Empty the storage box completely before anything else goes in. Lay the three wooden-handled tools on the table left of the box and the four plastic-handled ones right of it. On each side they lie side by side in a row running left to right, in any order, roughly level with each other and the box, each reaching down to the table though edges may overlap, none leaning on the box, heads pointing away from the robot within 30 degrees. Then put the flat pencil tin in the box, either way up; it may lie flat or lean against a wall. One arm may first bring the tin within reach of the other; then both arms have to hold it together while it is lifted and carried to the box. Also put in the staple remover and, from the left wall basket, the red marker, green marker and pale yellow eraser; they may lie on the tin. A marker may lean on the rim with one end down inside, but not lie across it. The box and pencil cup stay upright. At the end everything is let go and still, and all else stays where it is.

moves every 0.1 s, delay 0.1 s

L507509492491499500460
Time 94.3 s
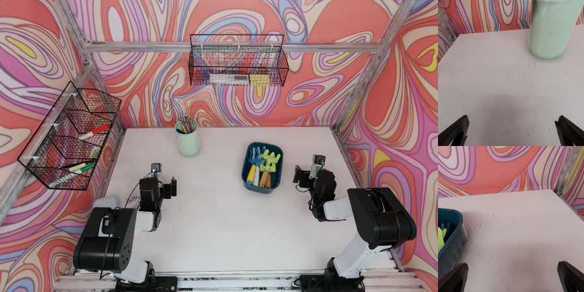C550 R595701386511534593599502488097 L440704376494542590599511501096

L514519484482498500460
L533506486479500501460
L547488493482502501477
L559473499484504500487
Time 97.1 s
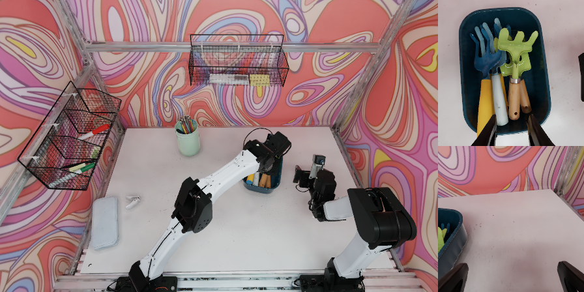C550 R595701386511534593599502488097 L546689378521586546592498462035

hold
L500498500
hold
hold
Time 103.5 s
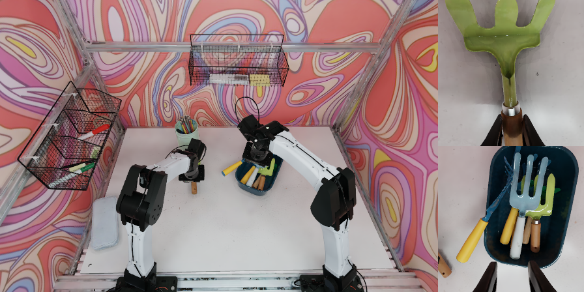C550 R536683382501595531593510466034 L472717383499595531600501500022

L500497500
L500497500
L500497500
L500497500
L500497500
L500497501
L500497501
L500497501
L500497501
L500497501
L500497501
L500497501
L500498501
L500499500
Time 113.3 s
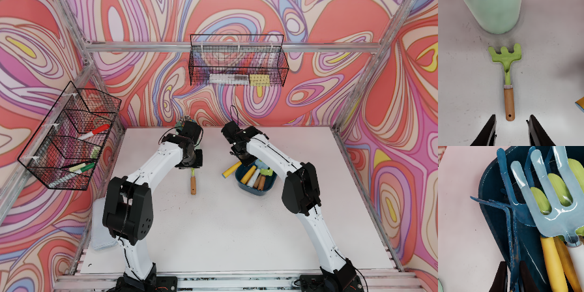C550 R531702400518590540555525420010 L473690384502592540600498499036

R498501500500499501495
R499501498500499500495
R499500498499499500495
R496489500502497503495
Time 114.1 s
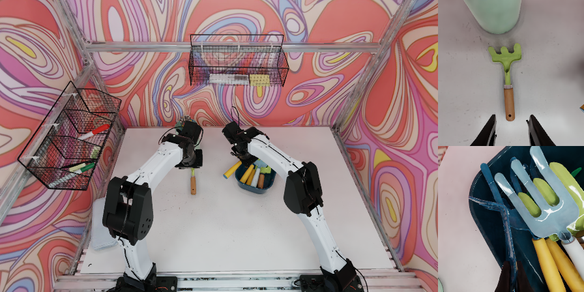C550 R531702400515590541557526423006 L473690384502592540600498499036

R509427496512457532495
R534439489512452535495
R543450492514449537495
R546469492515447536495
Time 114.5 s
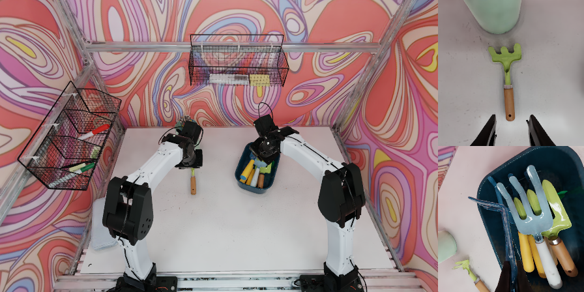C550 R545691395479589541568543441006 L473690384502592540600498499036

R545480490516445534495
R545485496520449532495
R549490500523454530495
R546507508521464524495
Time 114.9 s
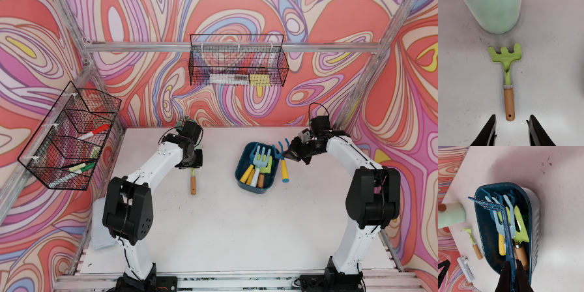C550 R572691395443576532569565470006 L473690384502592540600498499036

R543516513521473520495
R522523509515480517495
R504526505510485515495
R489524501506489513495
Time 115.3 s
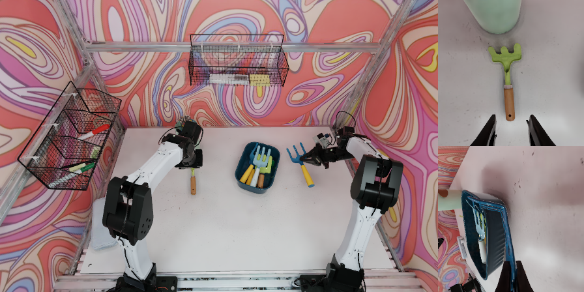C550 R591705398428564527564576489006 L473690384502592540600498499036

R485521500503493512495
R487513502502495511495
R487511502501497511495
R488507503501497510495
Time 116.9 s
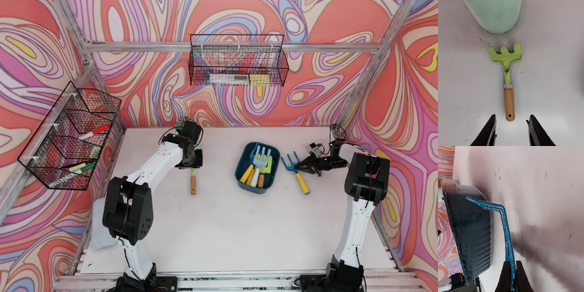C550 R588719398419556520555583492006 L473690384502592540600498499036

R499497501
hold
hold
hold
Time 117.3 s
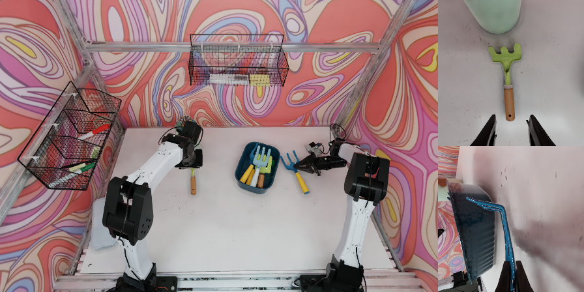C550 R587718398418554520554584493006 L473690384502592540600498499036

hold
R501501500500500499526
R501501500500500499526
R508497495498500499519
R516493490497500499500
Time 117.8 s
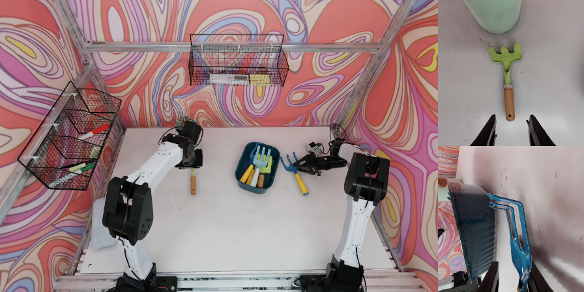C550 R587717398418554519554584492030 L473690384502592540600498499036

R526485490495503494500
R533480491494507490500
R531465494495513481500
R526445497497518473500
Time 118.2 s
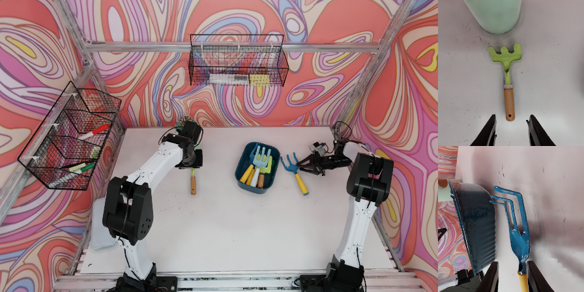C550 R592715396420557519555582487031 L473690384502592540600498499036

R499435493499521466500
R475439489500522463500
R451463481496522463500
R445485480494524464500
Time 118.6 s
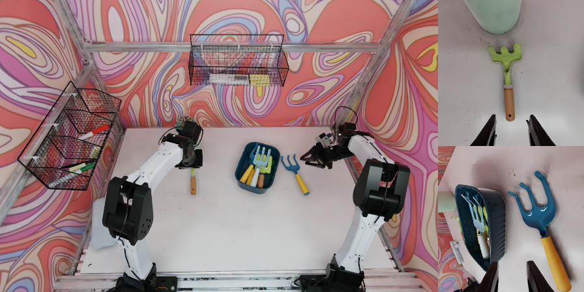C550 R587695391441577526574564477031 L473690384502592540600498499036

R450497481494526464500
R455497482496527463500
R456489487501524465500
R455480491505521468500
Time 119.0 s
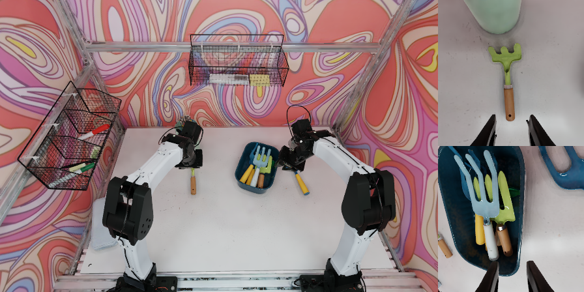C550 R559694381471593521588535466031 L473690384502592540600498499036

R462479502508518474500
R470489506507516478500
R489498506505515483500
R500499507504513487500
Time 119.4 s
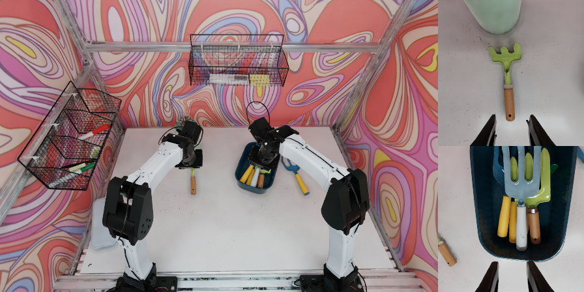C550 R538688379491596525591519462031 L473690384502592540600498499036

R511496507505511490500
R513494509506508492500
R513496508506506493500
R511496508506505494500
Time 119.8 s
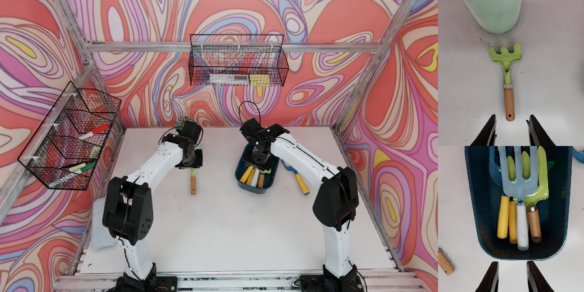C550 R537688379498597525590513457031 L473690384502592540600498499036

R510496509506505495500
R509496509506505495500
R508496508505504496500
R506497507504503497500
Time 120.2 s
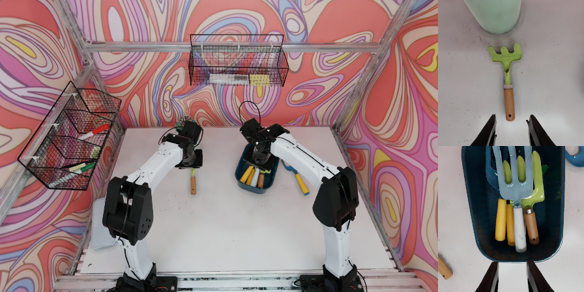C550 R538688379501596526589511456031 L473690384502592540600498499036

R504497505503502498500
R502497504503501499500
R500498503
R499499502
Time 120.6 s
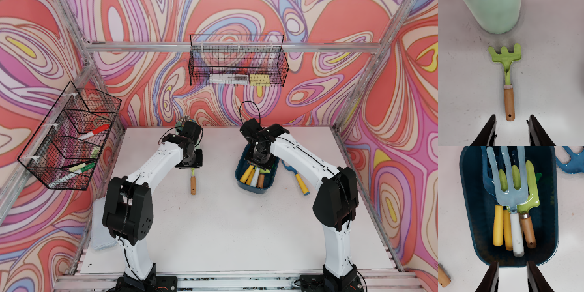C550 R540687381504596529588510454031 L473690384502592540600498499036

hold
hold
hold
R500500498
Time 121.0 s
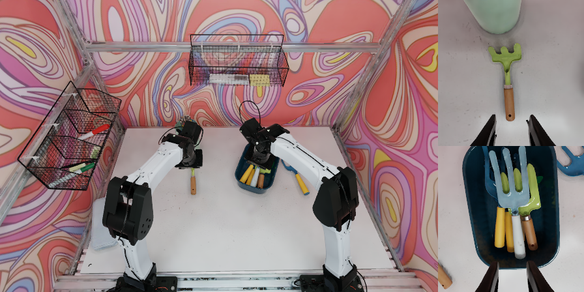C550 R539687381504595530588511454031 L473690384502592540600498499036

R500500498
R500500498
R500500498
R500500498
R500500498
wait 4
R503508505499495494500
R506518511499490488500
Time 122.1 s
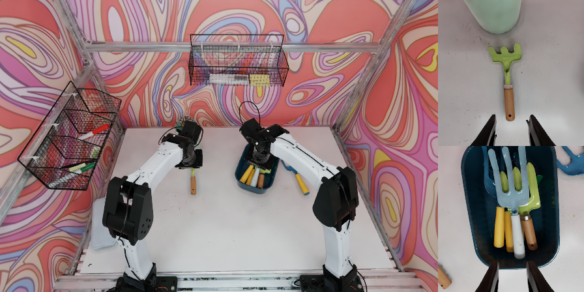C550 R539687381504595530588510454031 L473690384502592540600498499036

R506534517497488484500
R505549521495488481500
R505551520494491484500
R506545516494494487500
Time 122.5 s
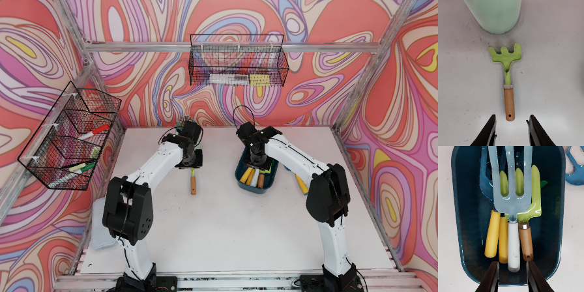C550 R540696384513596526593498463031 L473690384502592540600498499036

R507532513496497491500
R507525513497499493500
R508522511498500494500
R508521509498501495500
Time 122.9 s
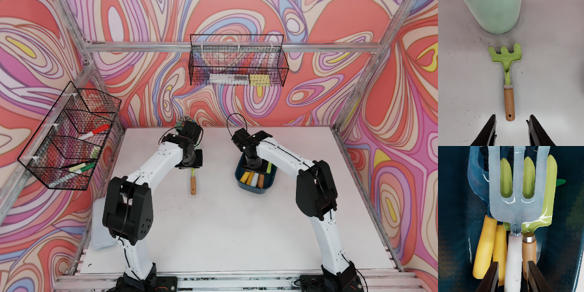C550 R540706386518596522594490467031 L473690384502592540600498499036

R508517506498501495500
R507513506499501496500
R507510506499500497500
R507509506499500497500
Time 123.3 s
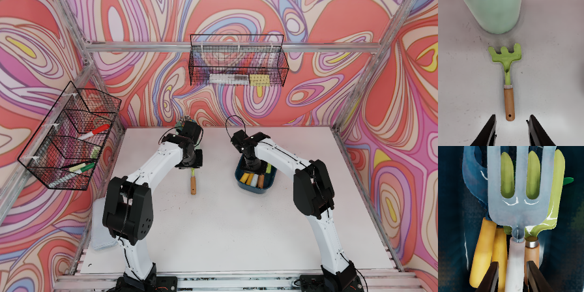C550 R540709386520596521594488467031 L473690384502592540600498499036

R507509506499500497500
R507509506499501497500
R506508505499501497500
R505505503
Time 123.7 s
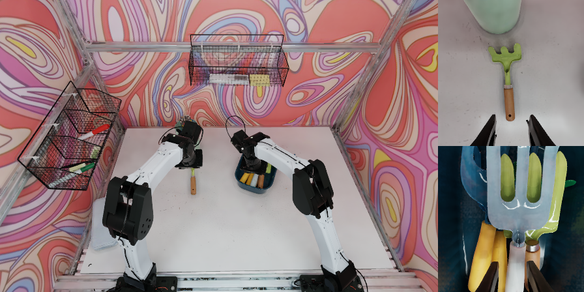C550 R541710387521596521594487467031 L473690384502592540600498499036

R503501501
hold
hold
hold
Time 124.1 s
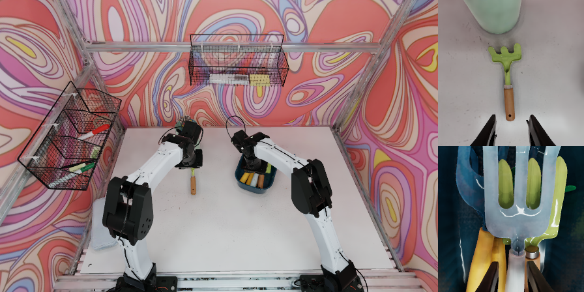C550 R541711389522595521593486467031 L473690384502592540600498499036

R501501498
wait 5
R502503499
R504505499
R504506499
R503504500
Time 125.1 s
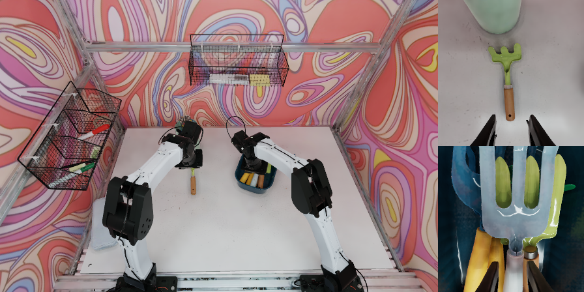C550 R542711388523595520593485467031 L473690384502592540600498499036

R500500502
R499499502
R499499502
R499499502
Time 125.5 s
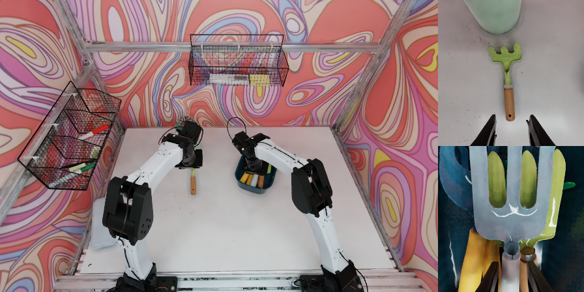C550 R543712388523595519593484467031 L473690384502592540600498499036

R499498501
R499498501
R500498501
R500497501
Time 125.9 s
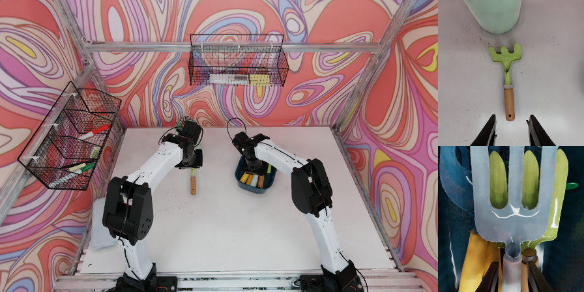C550 R543713388523595519593484467031 L473690384502592540600498499036

R499497500
R499497500
R499497500
R499497500
R499497500
R499497500
R499497500
R499497500
R499497500
R499497500
R499497500
R499497501
R500497501
R500498501
R499497501
R499498500
hold
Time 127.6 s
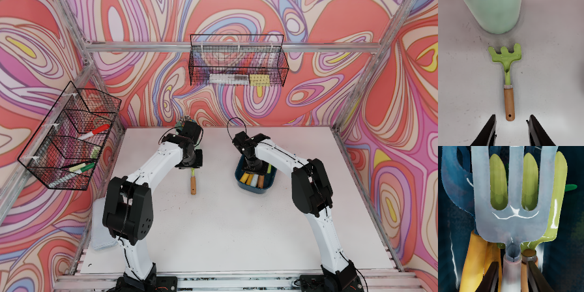C550 R543712388523595520593485467031 L473690384502592540600498499036

hold
hold
hold
hold
R500501499500500500469
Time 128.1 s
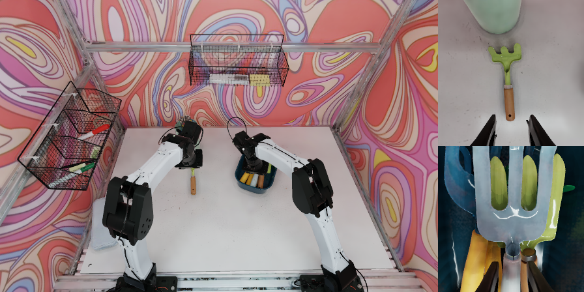C550 R543712388523595520593485467031 L473690384502592540600498499036

R500501499500500500469
R501501499500500500482
R501501500500500500482
R502490498500500500482
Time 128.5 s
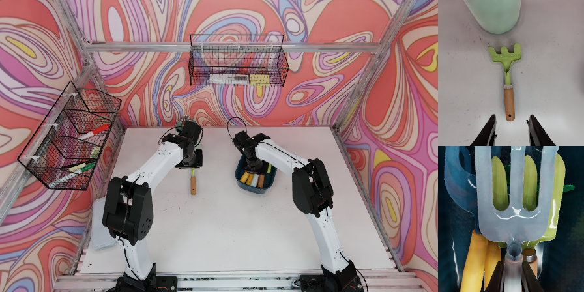C550 R543712388523595520593485467019 L473690384502592540600498499036

R503479496
R499460503504497503490
R493444511508493505490
R510440517509490505490
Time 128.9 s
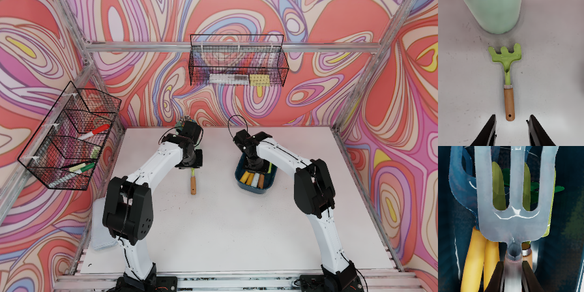C550 R543707388522595521594486468019 L473690384502592540600498499036

R531445518509487504490
R563467509503486499490
R582488502500485496490
R586503499498483495490
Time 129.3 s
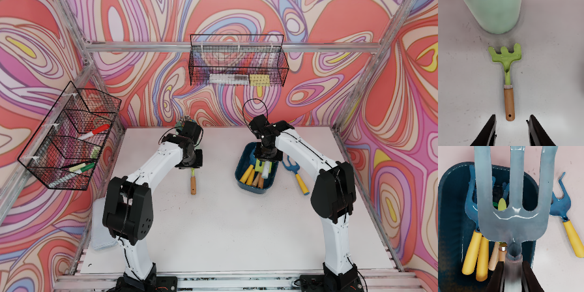C550 R556691391516594530596491475019 L473690384502592540600498499036

R582507500498481496490
R577504505500479497490 L513502497498500498500
R576500507501479497490 L525503494497500497500
R576499507502479497490 L547504492496502495500
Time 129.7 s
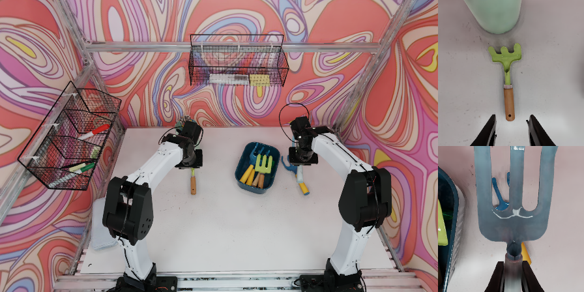C550 R588693386518595526598485486019 L473690383503592539600497499036

R577500506502479497490 L566503490495505493500
R579501507502480497490 L579503489494507492500
R581500509503481497490 L583503487494507492500
R576511511503485498490 L582505486493507493500
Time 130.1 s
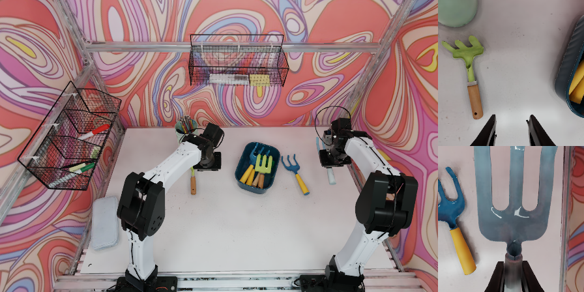C550 R617693384518595526598482497019 L495691381511593535599492491036

R572522513502489498490 L581506484492507493500
R547545514498491501490 L579506485492507494500
R526564511494492504490 L577506486492507494500
R506562510493493506490 L566504489494506495500
